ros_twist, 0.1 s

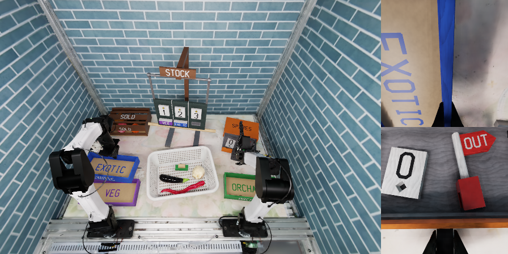R 377 -350 31, 52 -14 -84, -27 -96 0, 18. L 320 346 120, -8 -2 -100, 99 -13 -8, 6. Camera -126 -51 893, 64 -1 -76, -1 -100 1

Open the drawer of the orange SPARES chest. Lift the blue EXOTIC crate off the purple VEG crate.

right_twist: {linear: {x: 0.001, y: -0.001, z: 0.006}, angular: {x: 0.00, y: 0.00, z: 0.00}}
right_gripper: {position: 0.000}
left_twist: {linear: {x: 0.146, y: 0.002, z: -0.031}, angular: {x: 0.00, y: -0.04, z: 0.06}}
left_gripper: {position: 0.000}
